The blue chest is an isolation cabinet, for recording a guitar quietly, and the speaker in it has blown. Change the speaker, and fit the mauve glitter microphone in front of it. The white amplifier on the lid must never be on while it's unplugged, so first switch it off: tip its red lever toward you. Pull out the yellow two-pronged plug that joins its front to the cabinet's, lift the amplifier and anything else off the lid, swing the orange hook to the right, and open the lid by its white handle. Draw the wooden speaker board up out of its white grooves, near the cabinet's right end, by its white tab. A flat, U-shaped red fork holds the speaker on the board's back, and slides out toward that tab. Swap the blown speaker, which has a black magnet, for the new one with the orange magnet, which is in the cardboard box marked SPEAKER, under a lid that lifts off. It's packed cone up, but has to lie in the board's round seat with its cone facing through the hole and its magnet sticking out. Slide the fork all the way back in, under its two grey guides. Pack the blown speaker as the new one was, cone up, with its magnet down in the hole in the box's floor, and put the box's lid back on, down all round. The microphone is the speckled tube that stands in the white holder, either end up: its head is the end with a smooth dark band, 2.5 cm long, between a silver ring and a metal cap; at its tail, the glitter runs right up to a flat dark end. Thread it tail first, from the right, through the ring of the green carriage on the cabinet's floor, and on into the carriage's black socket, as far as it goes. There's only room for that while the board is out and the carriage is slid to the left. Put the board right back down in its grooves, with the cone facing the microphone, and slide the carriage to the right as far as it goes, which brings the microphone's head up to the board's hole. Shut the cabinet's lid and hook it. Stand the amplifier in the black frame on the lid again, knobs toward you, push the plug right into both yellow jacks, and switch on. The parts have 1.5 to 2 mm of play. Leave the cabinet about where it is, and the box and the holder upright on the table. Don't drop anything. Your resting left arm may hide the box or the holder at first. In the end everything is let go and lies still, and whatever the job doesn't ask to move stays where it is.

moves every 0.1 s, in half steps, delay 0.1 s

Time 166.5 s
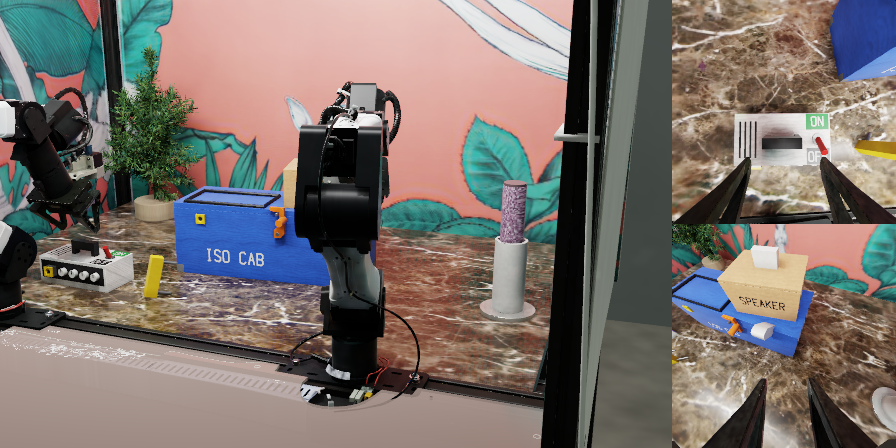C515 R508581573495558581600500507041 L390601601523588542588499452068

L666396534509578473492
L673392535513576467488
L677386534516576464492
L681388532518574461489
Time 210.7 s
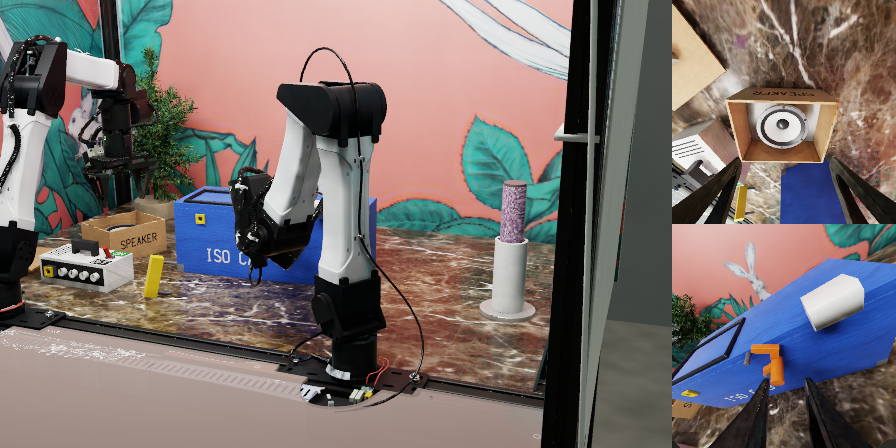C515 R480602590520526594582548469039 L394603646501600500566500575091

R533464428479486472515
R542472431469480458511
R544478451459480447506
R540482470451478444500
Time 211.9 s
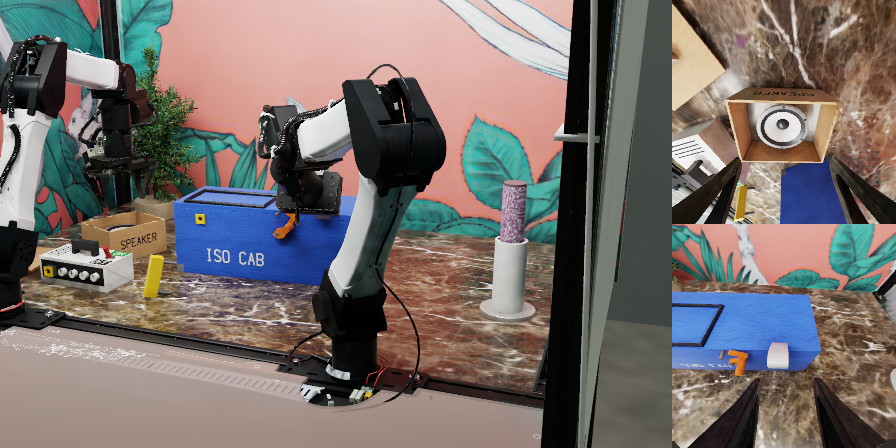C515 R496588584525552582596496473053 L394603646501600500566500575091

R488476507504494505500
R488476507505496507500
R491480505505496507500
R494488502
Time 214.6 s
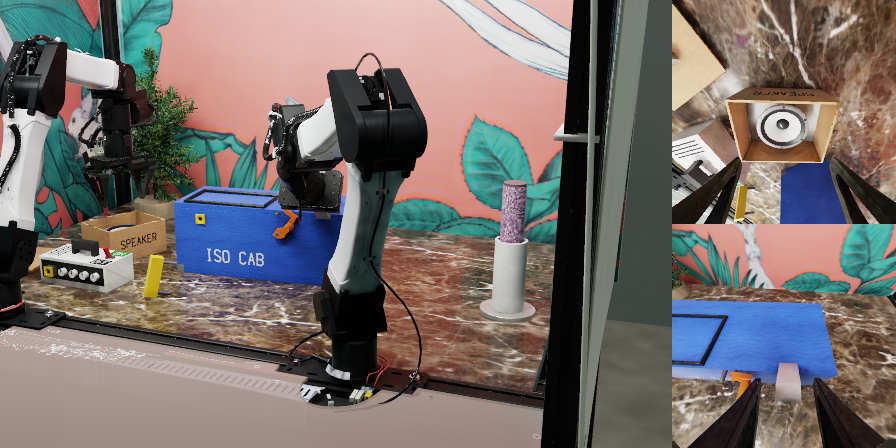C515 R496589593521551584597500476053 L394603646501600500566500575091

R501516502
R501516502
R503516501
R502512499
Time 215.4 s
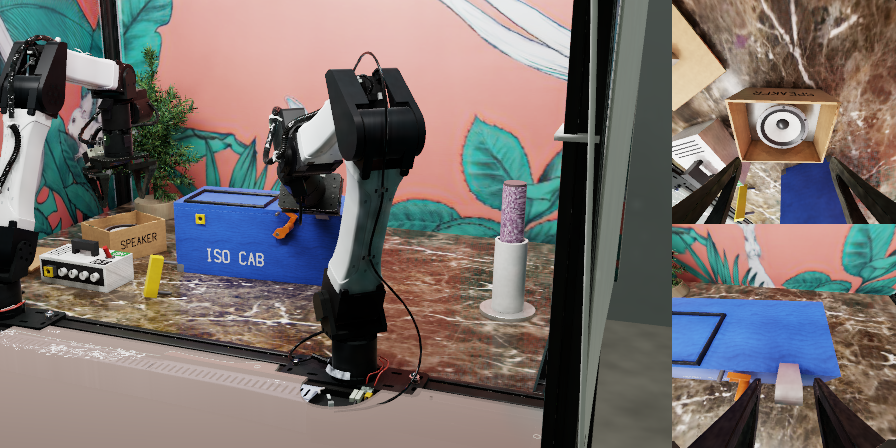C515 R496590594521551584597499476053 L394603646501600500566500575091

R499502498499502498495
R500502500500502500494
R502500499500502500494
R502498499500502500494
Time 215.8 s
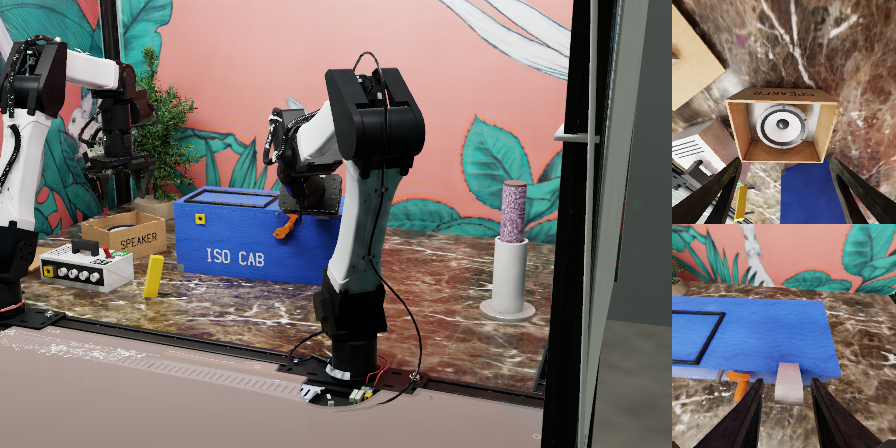C515 R496591594521551583597499476046 L394603646501600500566500575091

R502498499500500500494
R502498499500502500494
R502498499500502500494
R499498498500500500494
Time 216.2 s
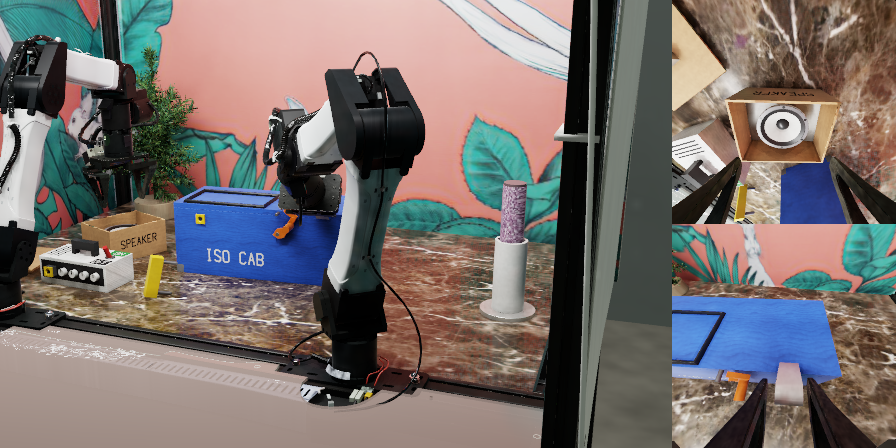C515 R496591594521551583597499476037 L394603646501600500566500575091

R502498499500500500494
R502498499500500500494
R502498499500500500494
R499498498500500500494
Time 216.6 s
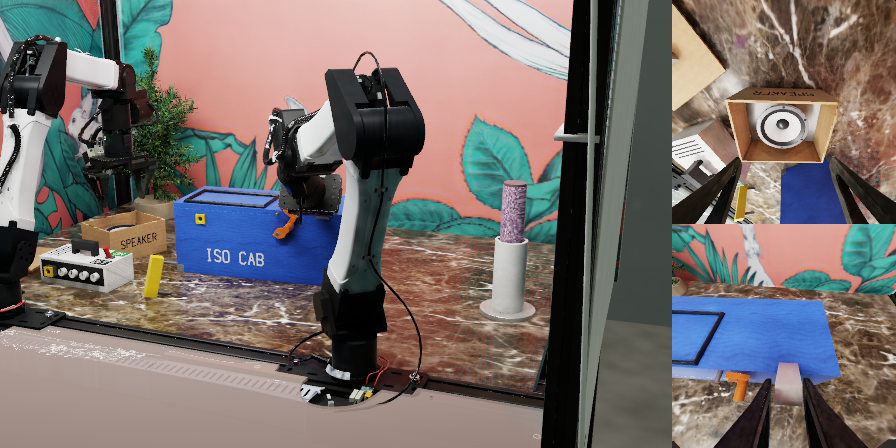C515 R496591594521551583597499476029 L394603646501600500566500575091

R499498498500500500494
R499500498500500500494
R500498500500500500494
R500498500500500500495
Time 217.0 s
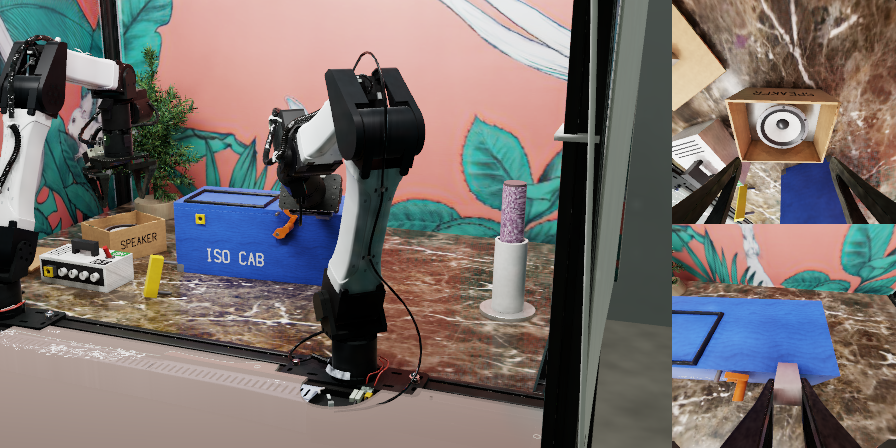C515 R496591594522551583597498476026 L394603646501600500566500575091

R500498500500500500495
R500498500500500500507
hold
hold
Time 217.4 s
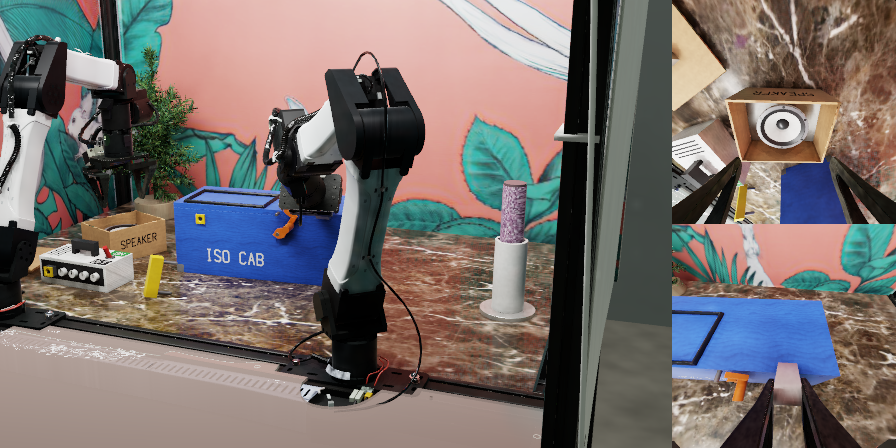C515 R496591594522551583597498476026 L394603646501600500566500575091

hold
R501480504
R503462507496500501500
R503444514
R503432518494498500500
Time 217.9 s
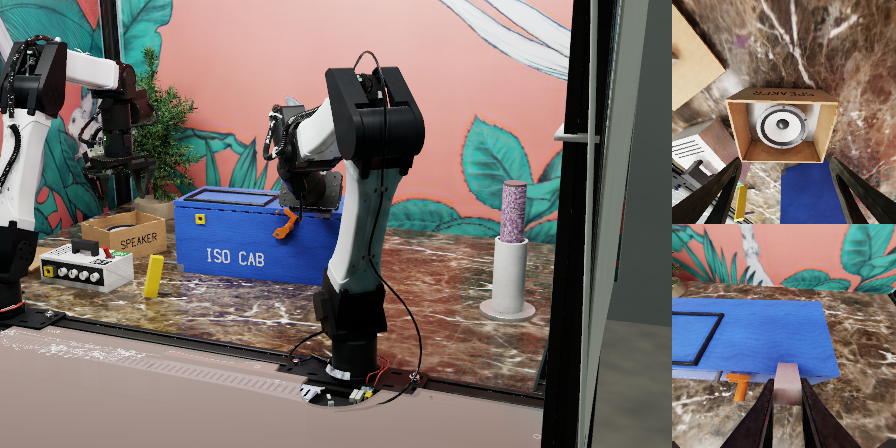C515 R496588594521554582597500475025 L394603646501600500566500575091

R508412533
R512396549
R517384568507498497500
R522382586511498496500
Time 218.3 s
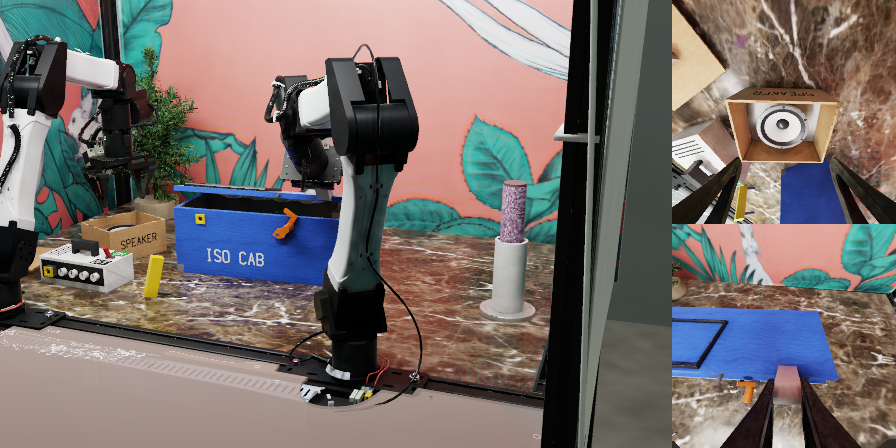C515 R497578598520560578597499476025 L394603646501600500566500575091

R525392602514498497500
R529404611513498495500
R529424617511498496500
R530442619509496496500
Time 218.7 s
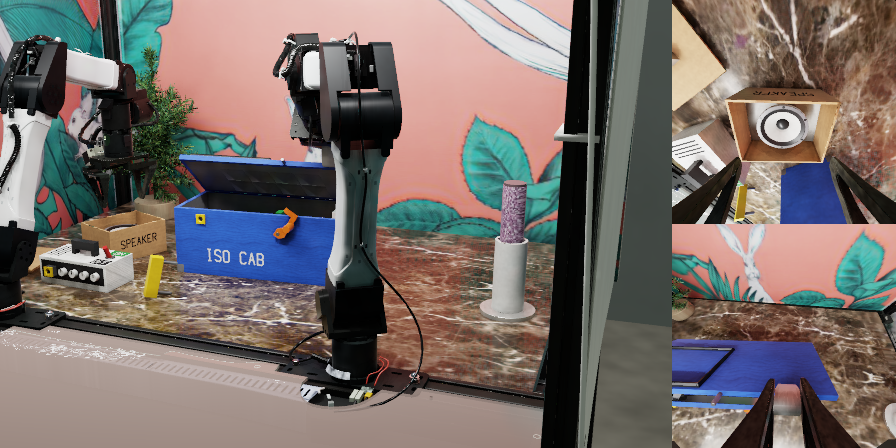C515 R501564610521557579597500475025 L394603646501600500566500575091

R531462621505496496500
R529480622501496497500
R529498617492496501500
R527514612484496504500
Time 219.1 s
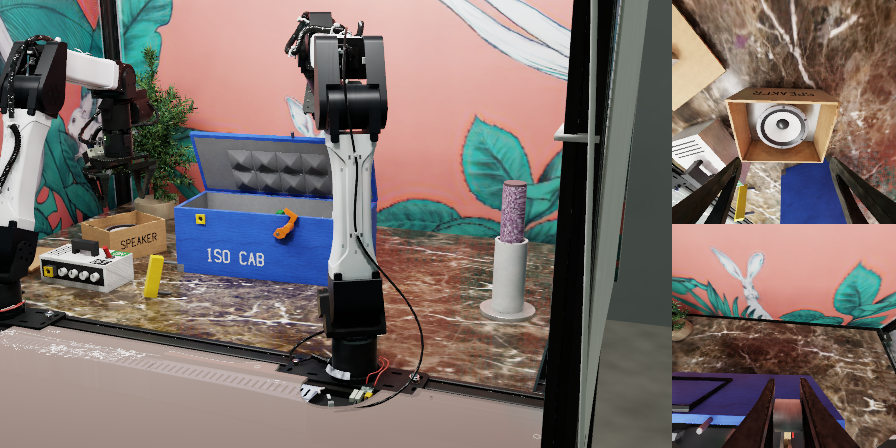C515 R507556631522556580596499474024 L394603646501600500566500575091

R521526595478494504500
R517534579476494505500
R511538558478494504500
R509540548481494505500
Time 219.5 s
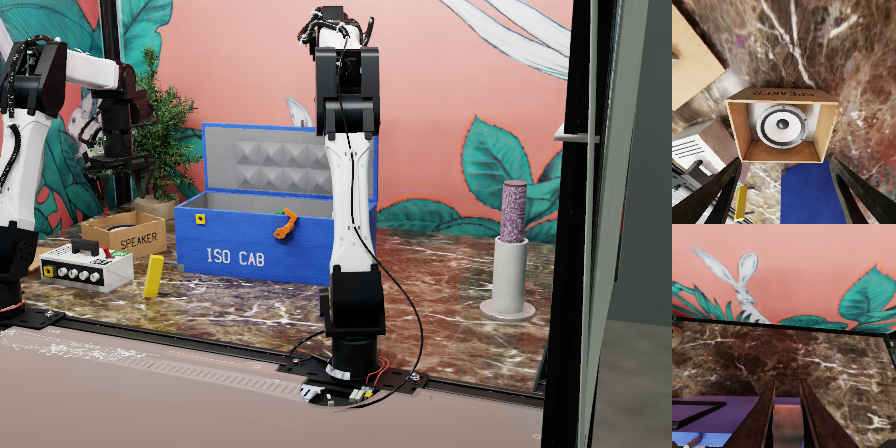C515 R511558645521564574596499473024 L394603646501600500566500575091

R505540537486494503500
R504540533491494504507
R504542533493494503500
R504544535492494501500
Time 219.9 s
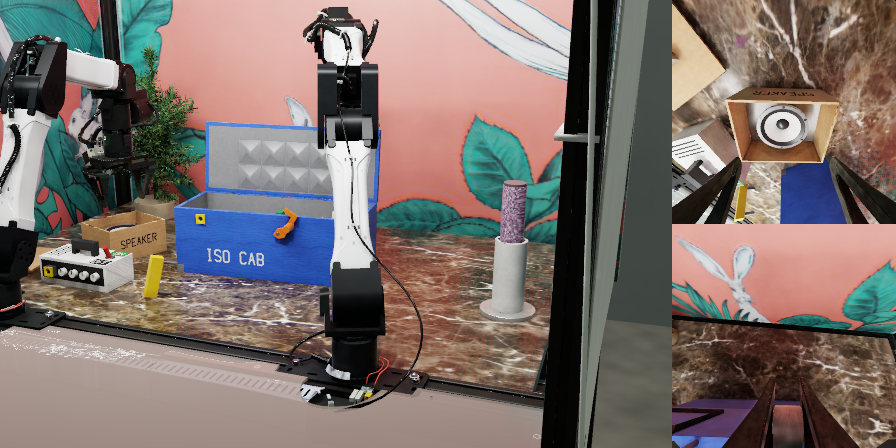C515 R512559649520566572596499474024 L394603646501600500566500575091

R506546538494496500500
R506548538494496500500
R502544529494496500500
R501540519494494500500
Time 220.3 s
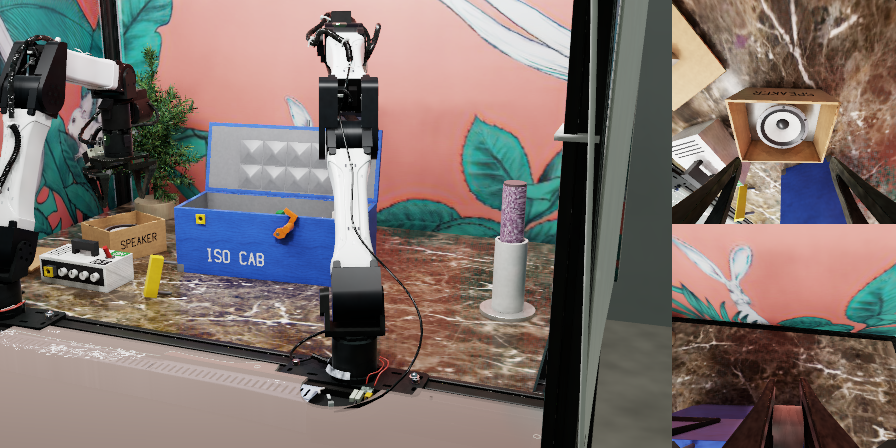C515 R513561654520566572597499474024 L394603646501600500566500575091

R498534511494494500500
R497534510494494500500
R498532505492496501500
R498532505492496501500
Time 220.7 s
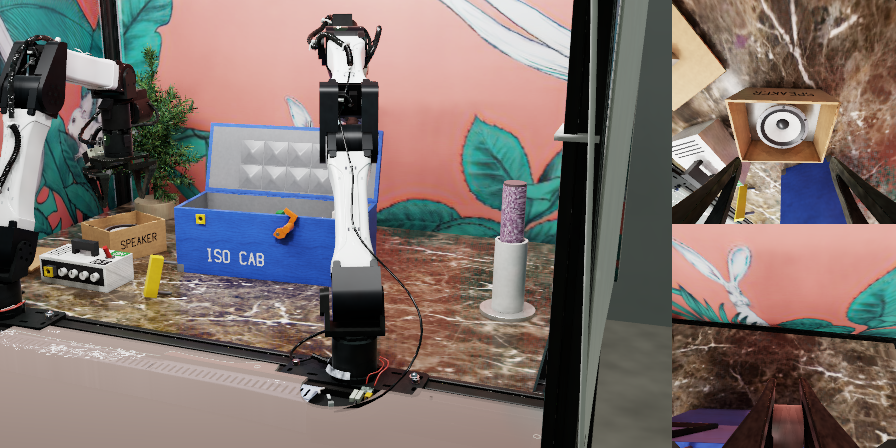C515 R514562655520566573597499474024 L394603646501600500566500575091

R497530503492496501500
R497528503492496501500
R496528501492496501500
R497526499492498501500
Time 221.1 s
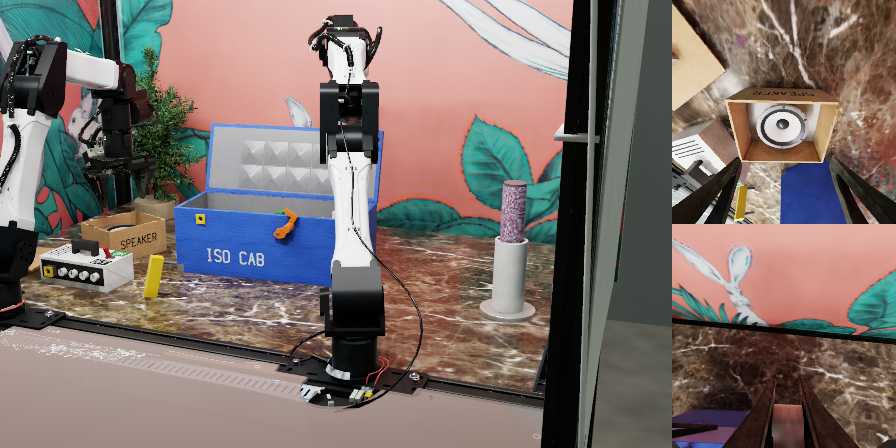C515 R514563656519566573597500475024 L394603646501600500566500575091

R496524495492498501500
R496522495492498501500
R496522495492498501500
R495520493492500501500
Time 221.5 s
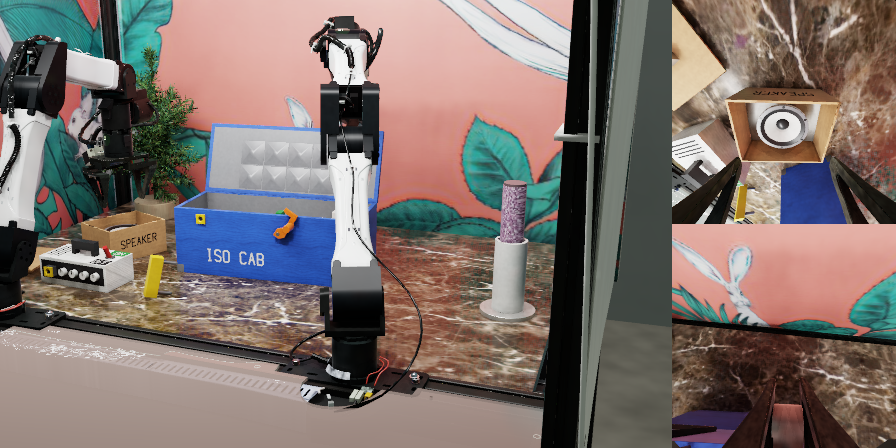C515 R514563656519565573597500475024 L394603646501600500566500575091

R495520493494500500500
R497518493494500500533
R499516492492500501533
R498486494502500499519
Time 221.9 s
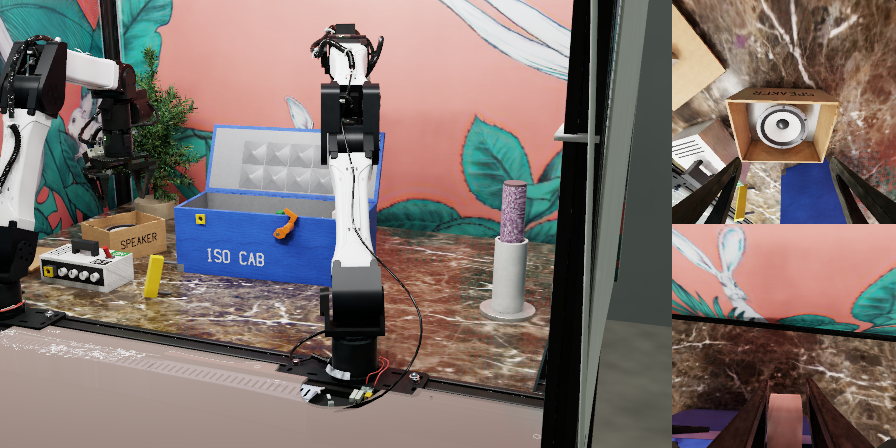C515 R516568656520569570596499474056 L394603646501600500566500575091

R484486497
R487488500
R486486497
R485484495
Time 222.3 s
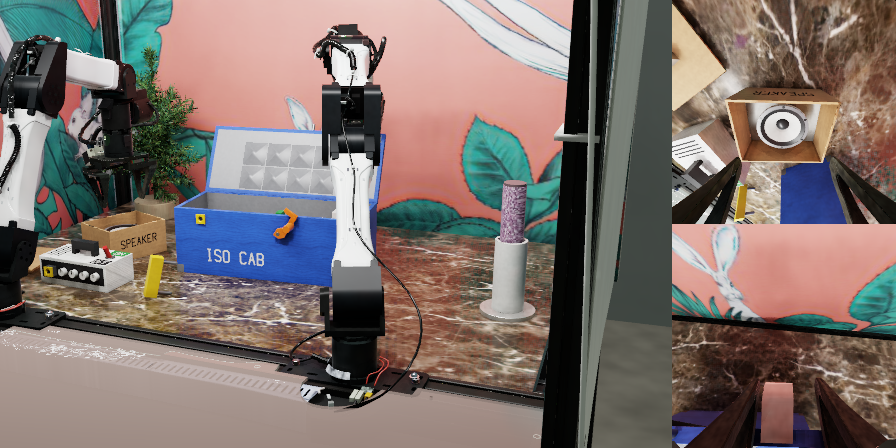C515 R516568656520568570596499474056 L394603646501600500566500575091

R485484493
R486484492
R486484492
R486484492
R486484492
R486484492
R486484492
R485464484504498500500
R483444477511498500500
R479424467515498501500
R480408463520498503500
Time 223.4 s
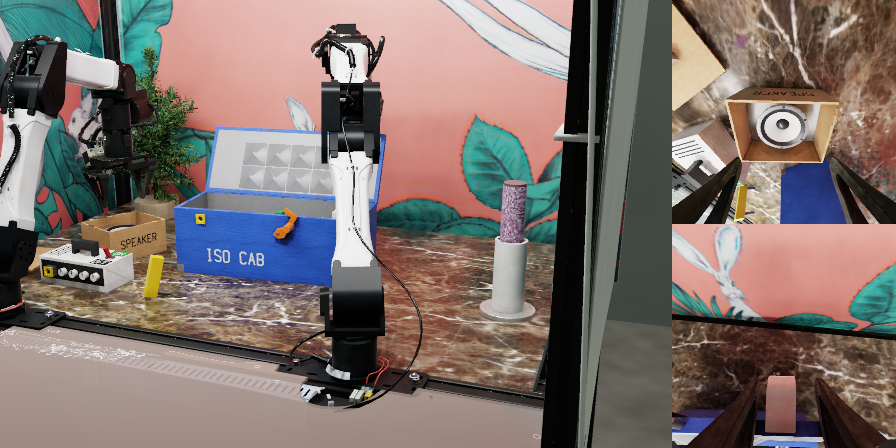C515 R514567654520569570597498474056 L394603646501600500566500575091

R468394444535496530510
R460384427550498558510
R448390408559496583510
R441388417568496594505
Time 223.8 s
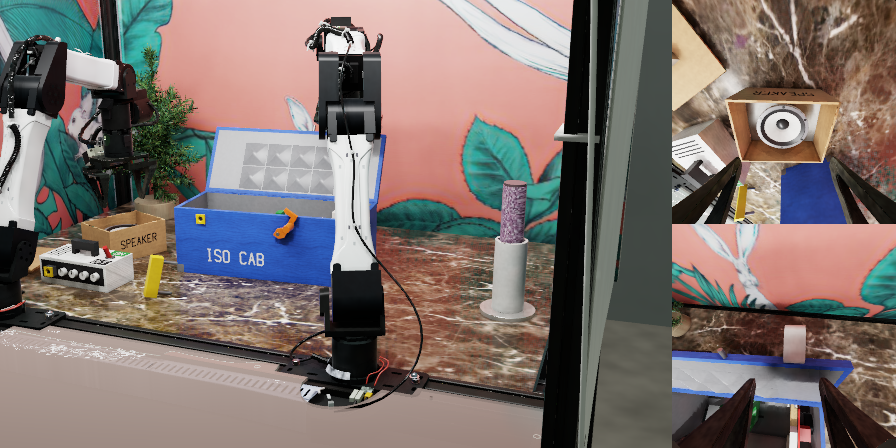C515 R505566636503572570596517478067 L394603646501600500566500575091

R443392440573496598500
R445400450572494599500
R442410447566486597500
R441414439563480594500
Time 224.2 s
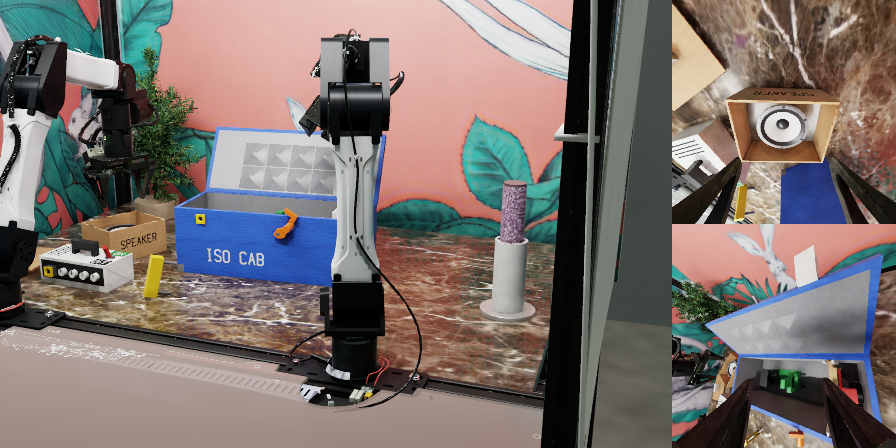C515 R497569621476559577581556482069 L394603646501600500566500575091

R440412431557472590500
R440408424555468584500
R439408418550460577500
R438416410544454571500
